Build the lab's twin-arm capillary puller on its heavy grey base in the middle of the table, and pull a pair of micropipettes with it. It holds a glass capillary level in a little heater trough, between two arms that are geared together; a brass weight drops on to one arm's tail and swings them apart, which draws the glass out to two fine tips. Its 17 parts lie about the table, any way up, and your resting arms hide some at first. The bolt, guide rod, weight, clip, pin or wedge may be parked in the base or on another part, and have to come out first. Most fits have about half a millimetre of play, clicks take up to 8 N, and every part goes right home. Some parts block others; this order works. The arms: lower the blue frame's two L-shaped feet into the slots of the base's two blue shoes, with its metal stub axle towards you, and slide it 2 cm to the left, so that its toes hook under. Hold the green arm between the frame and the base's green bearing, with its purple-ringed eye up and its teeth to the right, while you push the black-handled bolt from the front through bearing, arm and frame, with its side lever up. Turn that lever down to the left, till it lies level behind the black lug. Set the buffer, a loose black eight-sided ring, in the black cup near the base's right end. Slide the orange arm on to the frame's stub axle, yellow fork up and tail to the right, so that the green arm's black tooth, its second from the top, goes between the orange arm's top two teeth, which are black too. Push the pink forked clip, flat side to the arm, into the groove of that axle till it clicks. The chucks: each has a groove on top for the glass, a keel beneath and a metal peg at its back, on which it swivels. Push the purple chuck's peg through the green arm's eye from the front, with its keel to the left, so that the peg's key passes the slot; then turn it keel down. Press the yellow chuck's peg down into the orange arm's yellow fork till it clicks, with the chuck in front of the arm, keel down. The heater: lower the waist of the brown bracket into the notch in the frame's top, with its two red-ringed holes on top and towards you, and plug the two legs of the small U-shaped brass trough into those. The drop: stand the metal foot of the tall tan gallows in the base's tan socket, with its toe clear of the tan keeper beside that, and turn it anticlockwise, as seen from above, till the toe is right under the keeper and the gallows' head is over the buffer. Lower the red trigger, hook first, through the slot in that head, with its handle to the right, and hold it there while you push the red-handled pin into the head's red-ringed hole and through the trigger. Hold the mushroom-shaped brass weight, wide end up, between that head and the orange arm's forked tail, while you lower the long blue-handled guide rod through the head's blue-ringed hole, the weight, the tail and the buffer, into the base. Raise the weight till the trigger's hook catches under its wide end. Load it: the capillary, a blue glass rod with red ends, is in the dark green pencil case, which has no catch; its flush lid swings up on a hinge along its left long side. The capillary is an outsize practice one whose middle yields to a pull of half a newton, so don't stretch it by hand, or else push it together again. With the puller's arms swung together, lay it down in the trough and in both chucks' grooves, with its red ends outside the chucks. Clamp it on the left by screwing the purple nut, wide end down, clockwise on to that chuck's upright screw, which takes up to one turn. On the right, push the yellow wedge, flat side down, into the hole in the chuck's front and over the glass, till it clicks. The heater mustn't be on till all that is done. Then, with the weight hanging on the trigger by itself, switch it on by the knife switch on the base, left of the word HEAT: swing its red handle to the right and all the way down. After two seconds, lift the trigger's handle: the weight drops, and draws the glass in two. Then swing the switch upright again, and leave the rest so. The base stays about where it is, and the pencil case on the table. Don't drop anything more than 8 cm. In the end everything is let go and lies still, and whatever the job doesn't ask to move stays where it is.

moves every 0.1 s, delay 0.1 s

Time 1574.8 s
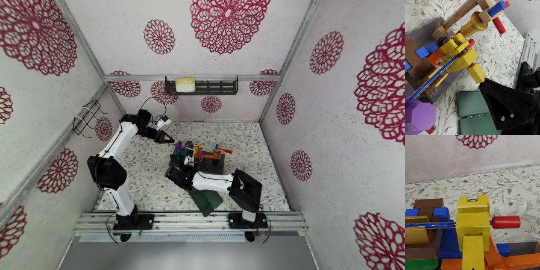C550 R484674356517524596598505481000 L458655366585552498537437431040

R503508500498499496500
R503508500498498496500
R503509500497498496500
R503509500497498496500
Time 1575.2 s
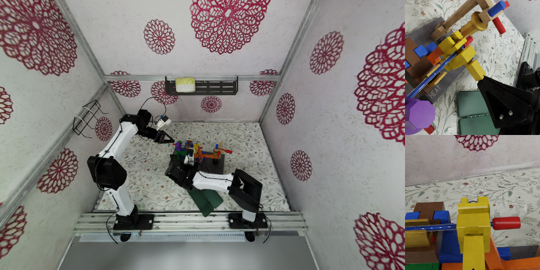C550 R484674357517523596598504481000 L458655366585552498537437431040

R503508500497498496500
R503509501497498496500
R503509502497499496500
R504509502497499497500
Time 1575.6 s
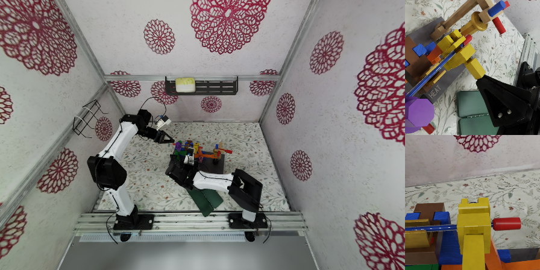C550 R484674358517522596598504482000 L458655366585552498537437431040

R503510501497499497500
R503510501497499497500
R503510501497499497500
R503510501497499497500
